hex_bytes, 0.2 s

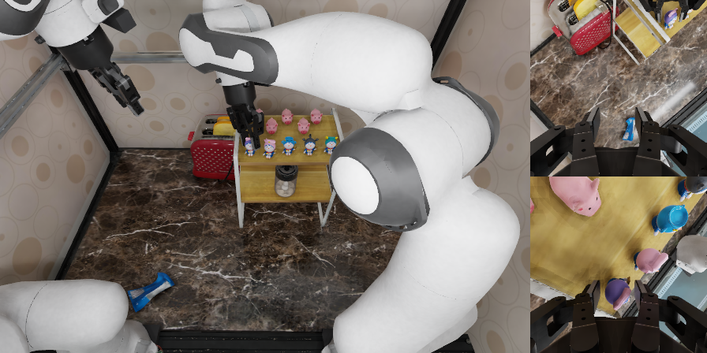R -38 524 559, 17 93 -33, 60 -37 -71, 40. L -272 354 488, 17 98 14, 76 -3 -65, 40. Camera 892, 0 77 64, 100 0 0

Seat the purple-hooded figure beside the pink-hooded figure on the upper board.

7FF7FE76D7FF8037F987A800800800800800800868
